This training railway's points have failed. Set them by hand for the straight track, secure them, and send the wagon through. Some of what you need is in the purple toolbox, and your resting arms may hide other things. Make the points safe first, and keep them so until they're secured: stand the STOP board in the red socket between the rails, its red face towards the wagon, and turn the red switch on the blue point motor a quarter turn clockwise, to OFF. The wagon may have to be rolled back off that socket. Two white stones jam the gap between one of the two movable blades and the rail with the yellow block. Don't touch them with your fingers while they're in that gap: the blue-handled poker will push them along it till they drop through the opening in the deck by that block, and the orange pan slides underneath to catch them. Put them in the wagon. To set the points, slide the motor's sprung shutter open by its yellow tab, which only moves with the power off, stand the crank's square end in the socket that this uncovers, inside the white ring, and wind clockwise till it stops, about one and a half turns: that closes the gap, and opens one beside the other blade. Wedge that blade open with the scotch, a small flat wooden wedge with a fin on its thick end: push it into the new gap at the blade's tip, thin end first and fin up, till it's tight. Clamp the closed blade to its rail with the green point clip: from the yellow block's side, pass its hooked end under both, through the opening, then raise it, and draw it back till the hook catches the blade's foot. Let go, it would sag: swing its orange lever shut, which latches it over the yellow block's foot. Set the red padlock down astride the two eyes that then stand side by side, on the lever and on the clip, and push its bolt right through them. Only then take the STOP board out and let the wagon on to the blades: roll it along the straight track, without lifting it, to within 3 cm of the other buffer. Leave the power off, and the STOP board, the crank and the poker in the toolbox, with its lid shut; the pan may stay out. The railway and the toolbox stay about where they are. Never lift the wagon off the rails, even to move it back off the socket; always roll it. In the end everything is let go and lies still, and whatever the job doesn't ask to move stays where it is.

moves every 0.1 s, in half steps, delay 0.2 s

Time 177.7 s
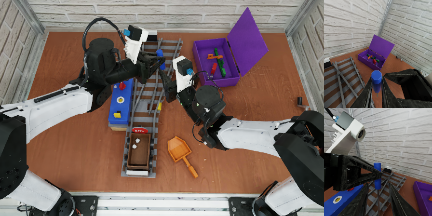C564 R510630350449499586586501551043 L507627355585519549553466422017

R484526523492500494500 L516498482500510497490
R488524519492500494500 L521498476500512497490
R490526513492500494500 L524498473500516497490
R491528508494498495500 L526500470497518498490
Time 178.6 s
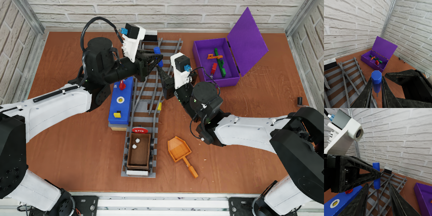C564 R509630352449499586586501551044 L505626357583519553556467424017

R491528508494500495500 L528502468497518498490
R491528508494500495500 L526502470497518498490
R489528507494500495500 L526502470497518498490
R491528508494500495500 L526502470497518498490
R494528508492500494500 L528502468497518498490
R495528506492500494500 L529502467497518498490
R493528505492500494500 L529502467497518498490
R493528505492500494500 L529502467497518498490
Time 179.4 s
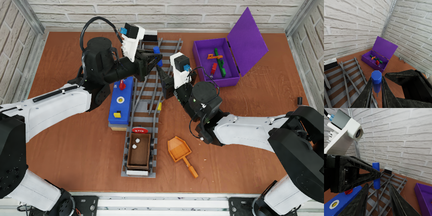C564 R508630353449498586586501551044 L505626358582519554557467424017

R493528505492500494500 L529502467497518498490
R493528505492500494500 L529502467497518498490
R493528505492500494500 L529502467497518498490
R495528506492500494500 L529502467497518498490
R495528506492500494500 L529502467497518498490
R493528505492500494500 L529502467497518498490
R493528505492500494492 L529502467497518498490
R493528505492500494492 L529502467497518498490
R495526503492500494484 L528502468497518498490
R496518502495500496484 L519504479496512499490
R499506502498500499484 L496506502
R499502502500500500486 L486506514498494503490
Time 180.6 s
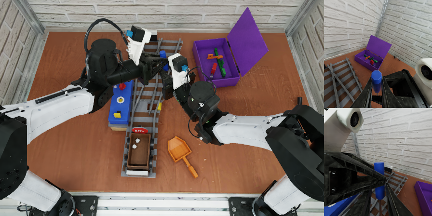C564 R508633354449502586586500551027 L510626352588517545548466419017

R497502498500498500488 L485506516499492502490
R497502498500498500489 L485506516499492502490
R496502499500498500493 L485506516499492502490
R496502499500498500493 L485506516499492502490
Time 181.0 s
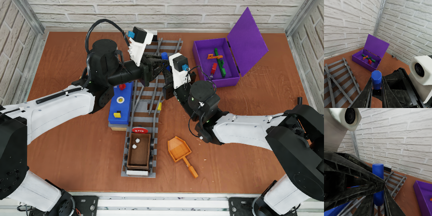C564 R509633354450503586586500550016 L511626351589517543546465418017

R497502498500498500493 L485506516499492502490
R497502498 L486506514499492502490
R497502498 L489506511499494502490
R497502498 L490506513499494502490
R497502498 L490506513499494502490
R497502498 L489506511499494502490
R497502498 L490506513499494502490
R497502498 L490506513499494502490
R497502498 L489506511499494502490
R496502499 L489506511499494502490
R497502498 L490506513499494502490
L490504513499494502490
L491504511499494502490
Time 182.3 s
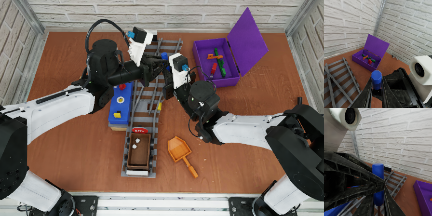C564 R509633354450503586586500550016 L511626351589517543547465419017

L491504511499494502490
L491504511499494502519
L490504513499494502519
L490504513499494502517
L491504511499494502500
L491502511499494502500
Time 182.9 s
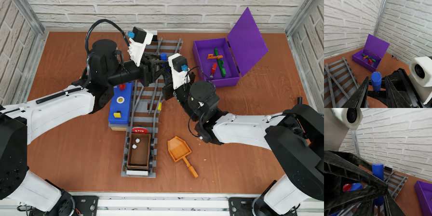C564 R508634354448503586586500552016 L510626352588518543547465419034

L491504511499494502500
L491504511499494502500
L491504511499494502500
R503498502 L491504511499494502500
L491504511499494502500
L465498496
L441494481
L446492481
L452486470500500497500
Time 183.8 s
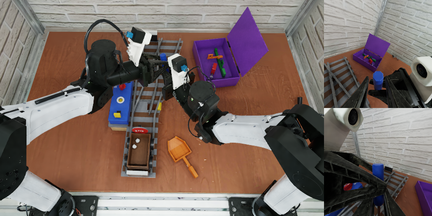C564 R508634354448503585585500552016 L508627351588519545548464420035

L457494461494502495500
R522506517485506496490 L454510451477498490495
R542512533472512490490 L458510454467494484495
R560514547460516486490 L466512453461492479492
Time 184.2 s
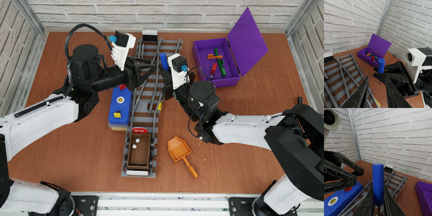C564 R508634354448503585585500552016 L498626347586519548551462423034

R570506553454520487490 L469518455455490477495
R570510547449518488490 L466520456452490477493
R566528539444518484490 L468520457452488477495
R567542535440516483490 L466520456452488477493
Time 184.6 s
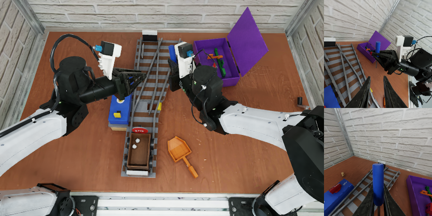C564 R516634362457518588590502544016 L492628340585520549551444435026

R568546530440516483490 L466522456450488476495
R569546529438516484490 L466524456450488476493
R569556529435516482490 L466526456449488475495
R570566525432516482490 L468528454449490475493
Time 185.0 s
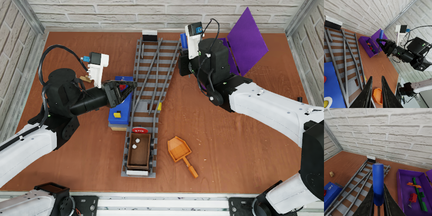C564 R525633370466537587594504535016 L486630334583522551549428451018

R571568520431516481490 L468528454449490475495
R571566513432518482490 L469528452449490475495
R571564510432518482490 L470528451447490476500
R566570501434518484490 L472530455447490476500
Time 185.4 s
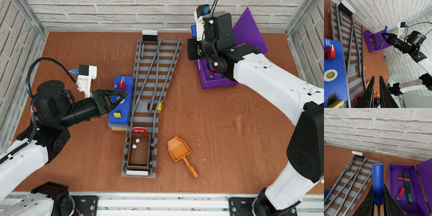C564 R536636380479561577597504523016 L479634326581524553542412477009

R562574496436516485490 L473534456447490476500
R554590487446512488490 L480550461452492480494
R548598484458508492490 L484560465458494482495
R537598479468504495490 L493564477468498485500
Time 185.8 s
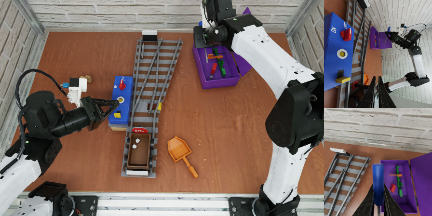C564 R543640388489576564599502515016 L474636321580526554533406497005

R526582487477502497490 L498556486477500490500
R516570490483500499490 L504540495489502491500
R509550492487500500490 L504518501498502493500
R509546492488500499490 L503502502502502494500
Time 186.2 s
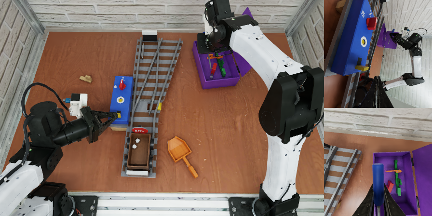C564 R549653388494585552599500511016 L471648316580532551526405519000

R511542493490500500490 L503492502505502497500
R512542494490500500490 L503492502
R513544493490500500490 L503496500
R513542493488500499490 L503496500
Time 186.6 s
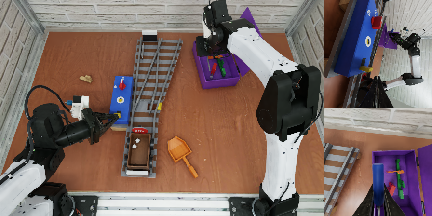C564 R549658389494586551599500511016 L472650316580531551524405520000

R512542491488500499490 L503496500
R511540493490500500490 L503496500
R511536493490500500490 L503496500
R510528490492500501490 L503498500
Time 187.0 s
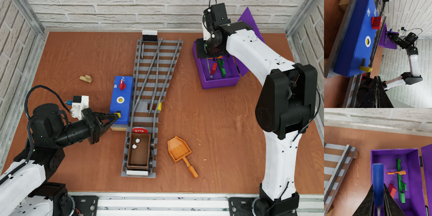C564 R550661389495586550599500511016 L472649316580531551524405520000

R511524489490500500490
R510524487490500500490
R510522487490500500490
R510522487490500500490
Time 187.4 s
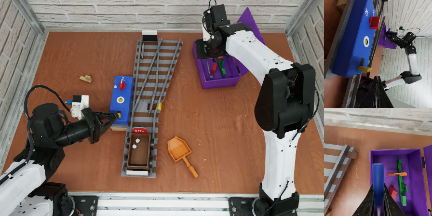C564 R550662390494586550599500511016 L472649316580530551524405519000

R508520486490500500490
R508520486490500500490
R508520486491500498490
R508518486491500498490
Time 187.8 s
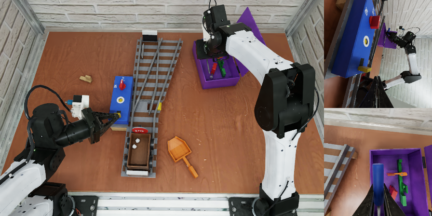C564 R550663390494587550599500511016 L472649316581530550524405519000

R507516488491500498490
R507516488491500498490
R507516488491500498490
R507514488493500499490
R507512488493500499490
R507512488493500499490
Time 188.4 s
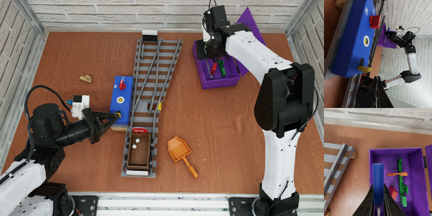C564 R550664390494587549599500511016 L472649316581530550524405519000

R506512487493500499490
R506512487493500499490
R506512487493500499490
R506512487493500499490
R506512487493500499490
R504510488493500499490
R505508491
R501504496
hold
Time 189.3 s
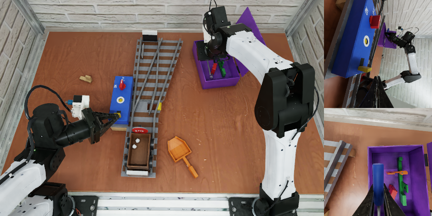C564 R551665389495588548599500511016 L472649316581530550524405519000

hold
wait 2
R501514508486496504490
R504526518473494509490
R504532518473494509490
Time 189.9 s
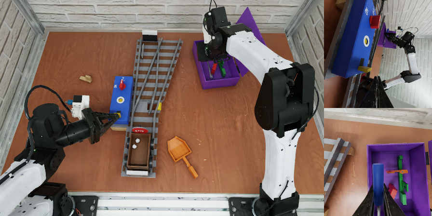C564 R551665388495589546599500511016 L472649316581530550524405519000

R507534498474496507490
R501532476479496504490
R495524481488496503490
R493518489
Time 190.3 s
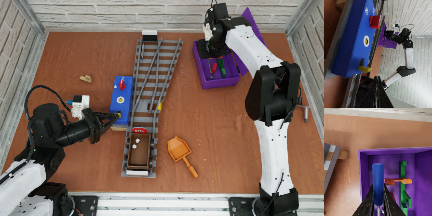C564 R553671392491593536599505512016 L472649316581530550524405519000

R494518495
R492522497
R493518502
R492518504
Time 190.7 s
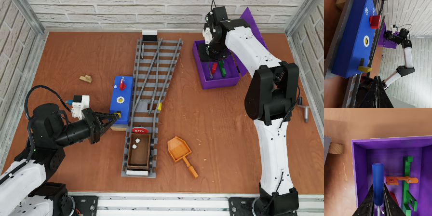C564 R553675390490594531599506512016 L472649316581530550524405519000

R495522503
R495516503
R495512503
R492506504
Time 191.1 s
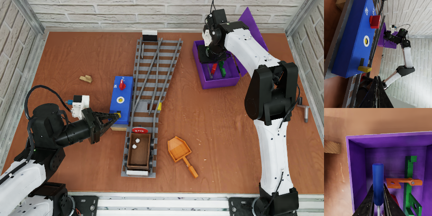C564 R553677390490594531599507512016 L472649316581530550524405519000

R493504502
R493504502
R494504501
R494504501
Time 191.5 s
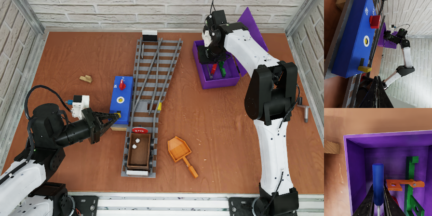C564 R553678390490594531599507513016 L472649316581530550524405519000

R494504501
R494502501
R494504501
R494504501
R494502501
R494502501
R494502501
R494502501
R493502502
R492502501502498501514
R492502501502498501505
R492502501
R493502499
R492504497
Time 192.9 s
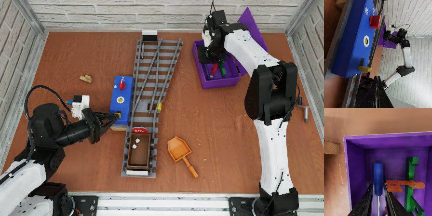C564 R553678391489594532599507513023 L472649316581530550524405519000

R492504497
R492478497504500501500
R493448499509500502500
R493422499515500504500
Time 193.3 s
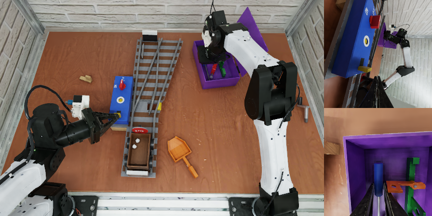C564 R553678391489594532599507513021 L472649316581530550524405519000

R493396499519500505500
R514384498520500498500
R534386499516500490500
R560412491508500481500
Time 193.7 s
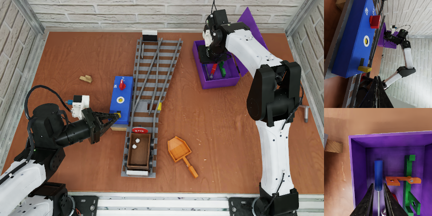C564 R553674390489593534599507513021 L472649316581530550524405519000

R575436483500500472500
R571448485500502474500
R567450486499502476500
R556452488502500478500
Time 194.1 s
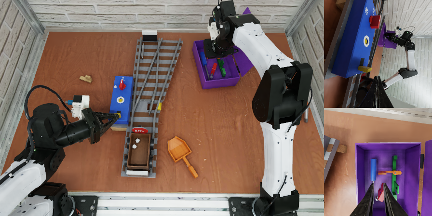C564 R559666389494593535599501514021 L472649316581530550524405519000

R549450490503500480500
R544456489502500481500
R533464490504500485500
R522468495506502489500
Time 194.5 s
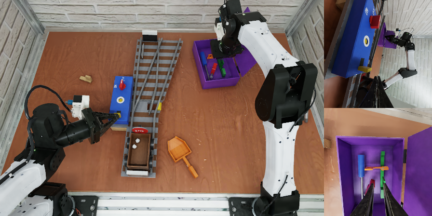C564 R566666388503594533599492515021 L472649316581530550524405519000

R515474497506502492500
R513476500508502496500
R510476503508502496500
R510476503510502497500
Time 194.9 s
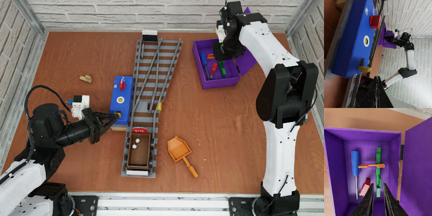C564 R568667386506595531598489515021 L472649316581530550524405519000

R508468506511502496500
R508466506510502497500
R509458507511502496500
R508458506511502496500
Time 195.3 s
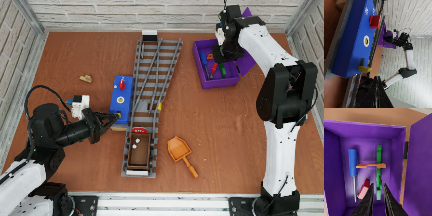C564 R569670386506595530598489516021 L472649316581530550524405519000

R508458506510502497500
R508458506510502497500
R509458505510502497500
R508458503510502497500
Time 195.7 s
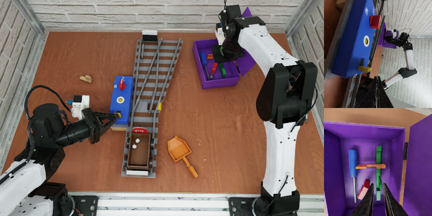C564 R569670386506595531598489515021 L472649316581530550524405519000

R509458505510502497500
R508460503510502497500
R508458503510502497500
R508460503510502497500
R508458503510502497500
R500500500500500500500
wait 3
R504508501503502500500
R509526502507502501500
R512534501509504502500
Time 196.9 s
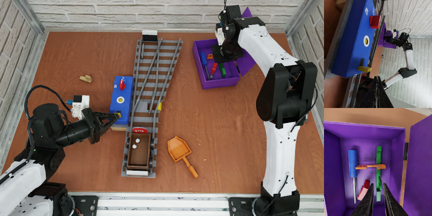C564 R569670386506595531598489515021 L472649316581530550524405519000

R509512505510502500500
R505474519514502501500
R504468521516502502500
R502470520514502501500
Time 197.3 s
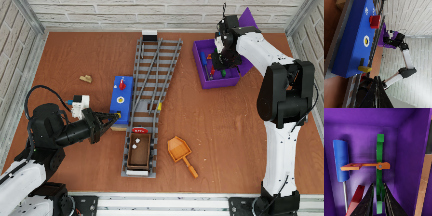C564 R570678384507596528598489515021 L472649316581530550524405519000

R503470510512502501500
R504470508509502502500
R503470505507502501500
R503470505507502501500
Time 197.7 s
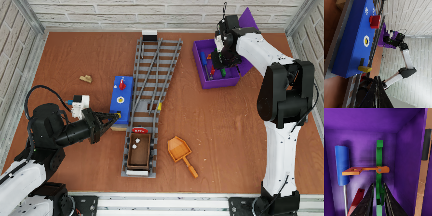C564 R570678386506595531598489515021 L472649316581530550524405519000

R502470504507502501500
R502470504507502501500
R502470504507502501500
R502470504507502501500
R502470504507502501500
R502470504507502501500
R502470504506502499500
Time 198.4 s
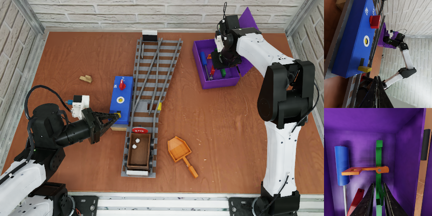C564 R570678386506595532598489515021 L472649316581530550524405519000

R502472504
R502472504506502499492
R502472504506502499492
R502472504506502499488
R502472504506502499490
R502472504506500499492
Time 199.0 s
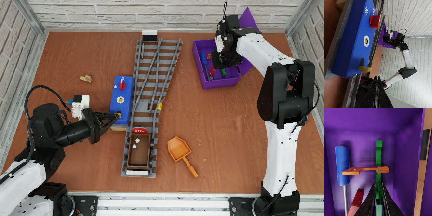C564 R570678386506595532598489515013 L472649316581530550524405519000

R502472504506500499495
R502476504504500501495
R503482502
R502486501
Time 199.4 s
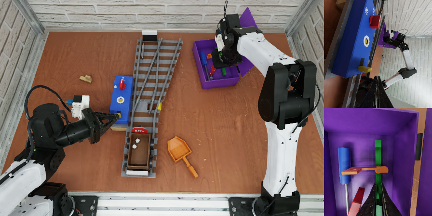C564 R570677386506594533598489515010 L472649316581530550524405519000

R502486501
R502488501
R502486501
R502488501
R502486501
R502486501
R502486501
R502486501
R502488501
R502488501
R502490501
R502492501
R502494501
